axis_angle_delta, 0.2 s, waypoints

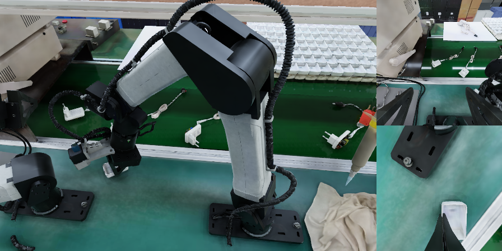R 95 101 25, -23 29 -93, 83 55 -3, 1. L 109 285 229, 84 1 -53, 1 -100 -1, 94. Camera -227 -126 554, 68 8 -73, 11 -99 -2

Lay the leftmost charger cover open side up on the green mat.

right position: -0.1 0.3 -0.3; rotation: 0.60 0.45 0.66 2.1; gripper: 0.0
left position: 0.0 0.0 0.0
